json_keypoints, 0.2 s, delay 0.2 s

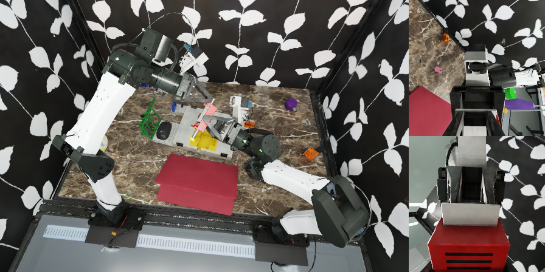R 212 -2 394, 17 86 48, 60 30 -75, 50. L 256 -2 430, -5 -91 -42, -60 -31 74, 21. Camera -175 -28 909, 54 4 -84, 9 -100 2
{"right": {"points": [191.8, -105.2, 336.6, 191.4, -12.5, 420.5, 233.1, 8.4, 368.4]}, "left": {"points": [262.7, 106.9, 480.2, 244.1, -8.2, 445.3, 268.9, 4.4, 414.8]}}

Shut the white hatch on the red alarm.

{"right": {"points": [205.3, -110.0, 344.4, 217.8, -11.5, 413.1, 234.4, -2.8, 391.8]}, "left": {"points": [261.3, 108.0, 480.0, 249.0, -3.8, 437.0, 261.0, 2.4, 422.2]}}
